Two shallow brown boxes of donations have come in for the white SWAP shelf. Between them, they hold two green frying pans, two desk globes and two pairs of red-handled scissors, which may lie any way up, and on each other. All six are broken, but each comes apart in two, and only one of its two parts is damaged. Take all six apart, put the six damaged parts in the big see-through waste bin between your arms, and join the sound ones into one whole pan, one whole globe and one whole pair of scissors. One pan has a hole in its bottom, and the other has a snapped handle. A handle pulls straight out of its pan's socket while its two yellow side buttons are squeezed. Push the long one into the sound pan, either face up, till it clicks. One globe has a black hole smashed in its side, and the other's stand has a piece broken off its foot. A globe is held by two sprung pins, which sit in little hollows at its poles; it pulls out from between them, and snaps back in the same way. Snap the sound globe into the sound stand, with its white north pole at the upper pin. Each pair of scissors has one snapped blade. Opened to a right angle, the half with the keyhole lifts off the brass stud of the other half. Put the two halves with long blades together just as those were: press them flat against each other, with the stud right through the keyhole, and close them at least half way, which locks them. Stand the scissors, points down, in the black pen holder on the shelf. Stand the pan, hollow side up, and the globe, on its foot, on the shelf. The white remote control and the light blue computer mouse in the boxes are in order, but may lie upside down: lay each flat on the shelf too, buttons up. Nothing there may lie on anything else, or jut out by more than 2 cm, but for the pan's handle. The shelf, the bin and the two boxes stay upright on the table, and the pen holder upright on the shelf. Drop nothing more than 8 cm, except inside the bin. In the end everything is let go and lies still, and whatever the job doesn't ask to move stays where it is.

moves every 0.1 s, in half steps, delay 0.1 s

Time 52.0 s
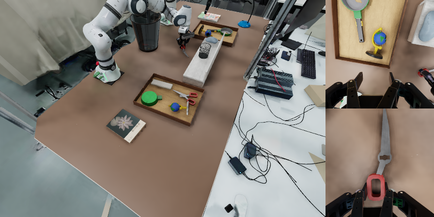C555 R547717585500600501407500462041e452601529 L602662640485599507472503404066e526549706

L556544517499498493500
L554544516499500493500
L555544514498500495500
L558544517498500495500
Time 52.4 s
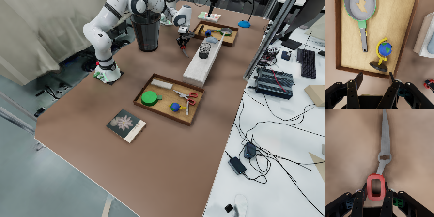C555 R547717585500600501407500462041e452601529 L613671644489599505474502404066e533550703

L557544515499500493500
L557544515499500493500
L556544517498500495500
L558544517498500495500
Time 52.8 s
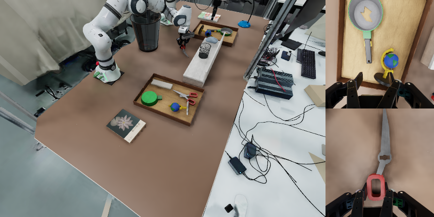C555 R547717585500600501407500462041e452601529 L624679648493600503474501403066e541552701

L557544515496500494500
L553542513496500494500
L549538513498500495500
L532524508
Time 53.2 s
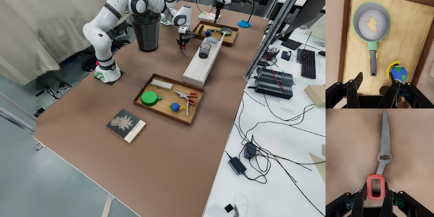C555 R547717585500600501407500462041e452601529 L634688651497600501475500403066e549555699

L524520504
L524520504500500496500
L525524507
L516524503
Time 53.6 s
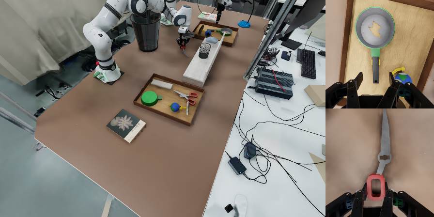C555 R547717585500600501407500462041e452601529 L639692653498600500475500403066e554557698

L509518500
L511516500
L510518502
L509516500
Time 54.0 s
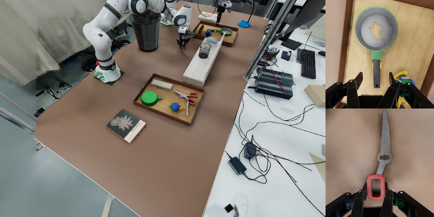C555 R547717585500600501407500462041e452601529 L641696653499600500475500403066e557558697

L505514498
L505516498
L505514498
L505508498
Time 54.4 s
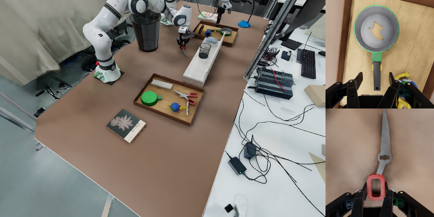C555 R547717585500600501407500462041e452601529 L641698653499600500475500403066e558559696

L503504499
hold
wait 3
R500500500500500500522 L503518499500500500479
R500500500500500500522 L503536499500500500479
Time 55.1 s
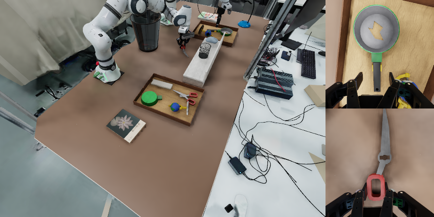C555 R547717585500600501407500462041e452601529 L641699653499600500475500403064e559560696

R500500500500500500522 L503546499498502499483
R498500499500500500516 L503542499499502497493
R497478497499498502507 L500530500
R498454495 L500528500
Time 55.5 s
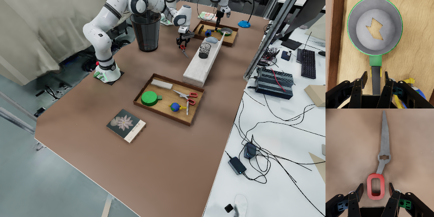C555 R547716585500600501407500462063e451600529 L642708653500600500474500403044e564563694

R492442474500496500500 L501526498
R483450455500492500500 L503524499
R477478435500488500500 L502512501
R478490433500486500500
